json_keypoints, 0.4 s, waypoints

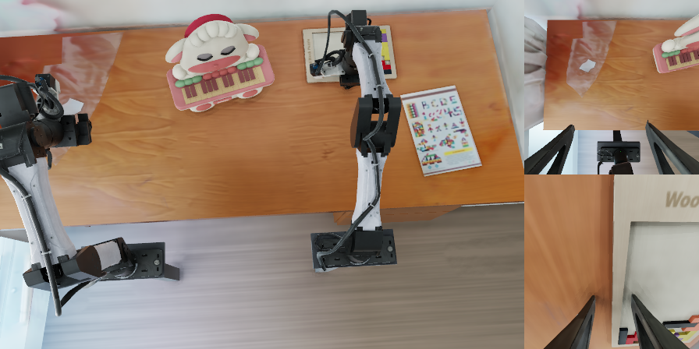R 502 -334 15, 5 0 -100, 100 0 5, 44. L 281 357 308, 46 -1 -89, 1 -100 1, 92. Camera -103 -53 1270, 25 -1 -97, -6 -100 0
{"right": {"points": [495.5, -334.0, 134.8, 469.3, -333.9, 13.4, 533.7, -333.7, 16.6]}, "left": {"points": [225.1, 357.4, 414.2, 281.0, 300.9, 308.4, 280.1, 412.6, 307.2]}}

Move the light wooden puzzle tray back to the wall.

{"right": {"points": [497.1, -333.3, 154.3, 470.4, -333.6, 33.0, 535.0, -333.3, 36.0]}, "left": {"points": [225.0, 357.4, 414.4, 281.1, 300.8, 308.6, 280.2, 412.6, 307.5]}}
